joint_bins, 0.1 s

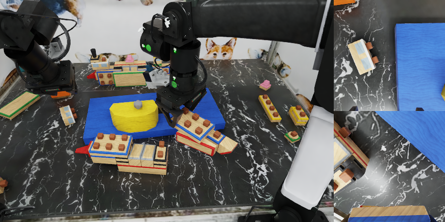R joints 42 97 86 -77 0 0, 228 -91 140, 1 1 -100, 70 -71 0, 64. L joints -18 81 67 -48 -7 -20, 330 217 156, 47 -3 -88, 5 -100 6, 51. Camera -158 -35 505, 74 -4 -67, -6 -100 0

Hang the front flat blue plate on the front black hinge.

133 130 131 127 128 119 64 128 128 128 128 128 128 143
